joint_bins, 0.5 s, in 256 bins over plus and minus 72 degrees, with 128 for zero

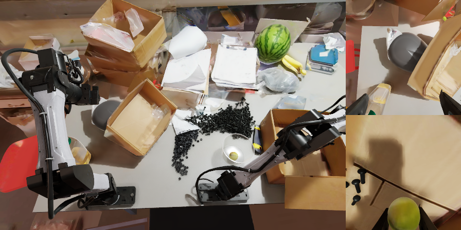R joints -68 127 104 -68 -1 -88, 161 -619 53, 2 2 -100, 36 -93 -1, 36. L joints 13 77 99 -84 6 11, 273 280 312, 48 2 -88, 3 -100 -1, 92. Camera -177 -34 865, 55 0 -83, -3 -100 -2

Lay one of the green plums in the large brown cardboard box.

128 128 128 129 128 128 96 128 128 128 128 128 128 255
